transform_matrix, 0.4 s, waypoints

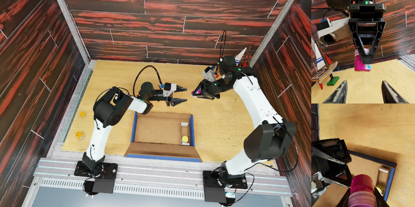R 329 -153 238, 18 58 -79, 13 -81 -57, 31. L 339 -98 218, -4 -98 18, -97 0 -23, 51. Camera -159 16 883, 55 3 -84, 7 -100 1
right matrix: 0.974 0.134 0.180 0.329 0.004 -0.813 0.582 -0.153 0.224 -0.566 -0.793 0.238; gripper: 0.031
left matrix: -0.228 -0.973 -0.037 0.339 0.179 -0.005 -0.984 -0.098 0.957 -0.231 0.176 0.218; gripper: 0.051

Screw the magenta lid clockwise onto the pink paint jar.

right matrix: 0.975 0.133 0.180 0.329 0.004 -0.813 0.582 -0.153 0.224 -0.566 -0.793 0.238; gripper: 0.019
left matrix: -0.210 -0.977 -0.031 0.339 0.164 -0.004 -0.986 -0.137 0.964 -0.213 0.161 0.225; gripper: 0.052
